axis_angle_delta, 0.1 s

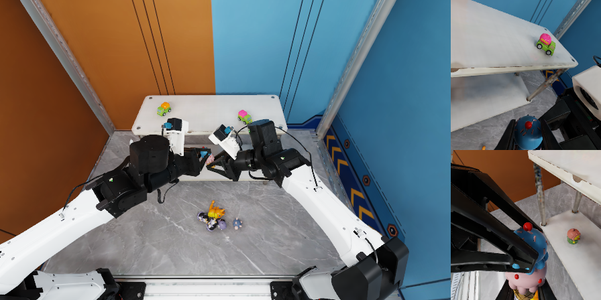R 299 -20 306, 20 88 -43, 93 -31 -21, 24. L 313 1 348, 72 -61 -34, -43 -77 47, 25. Camera -54 -63 796, 64 0 -77, 0 -100 -1

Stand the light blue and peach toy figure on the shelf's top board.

right position: 0.0 0.0 0.0; gripper: 1.7
left gripper: 1.7
